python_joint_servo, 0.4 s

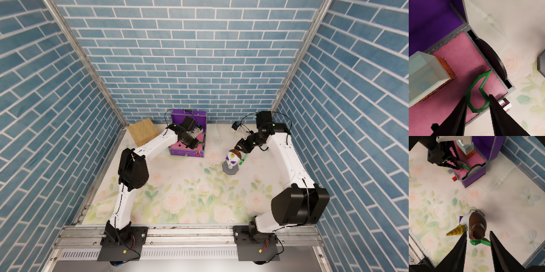R joints -1 91 91 -67 -24 -45, 359 -245 229, 35 40 -85, 75 -67 0, 39. L joints -33 132 119 -51 4 6, 460 -6 101, 33 -30 -90, -64 -77 2, 36. Camera -54 -58 801, 64 -1 -77, -1 -100 1
right.servo_j([-0.020, 1.588, 1.585, -1.178, -0.414, -0.788])
right.gripper.move(0.039)
left.servo_j([-0.571, 2.304, 2.086, -0.897, 0.068, 0.096])
left.gripper.move(0.036)

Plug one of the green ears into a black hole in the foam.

right.servo_j([-0.019, 1.577, 1.495, -1.104, -0.409, -0.787])
left.servo_j([-0.572, 2.313, 2.150, -0.961, 0.064, 0.097])
left.gripper.move(0.025)
